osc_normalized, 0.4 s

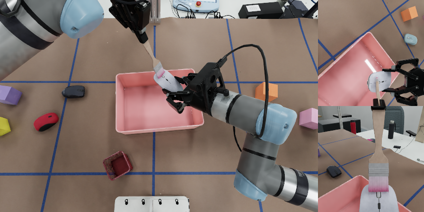R 473 -64 210, 56 64 -52, 76 -65 1, 56. L 542 19 347, -29 -36 -89, -55 -70 46, 6. Camera 228 -18 684, 34 -1 -94, -1 -100 1

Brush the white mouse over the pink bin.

[0.000, 0.000, 0.000, 0.000, 0.000, 0.000, 0.64, 0.003, 0.006, 0.059, 0.000, 0.000, 0.000, 1.00]
